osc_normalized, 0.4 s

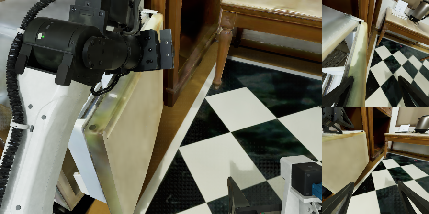R 124 -135 387, 96 24 -16, 25 -97 0, 94. L 330 83 481, 82 -24 -51, -11 -96 27, 94. Camera -99 -4 744, 72 11 -69, 14 -99 0

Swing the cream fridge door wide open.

[0.000, 0.000, 0.000, 0.000, 0.000, 0.000, -1.00, -0.022, 0.001, 0.244, -0.047, -0.178, -0.007, -1.00]
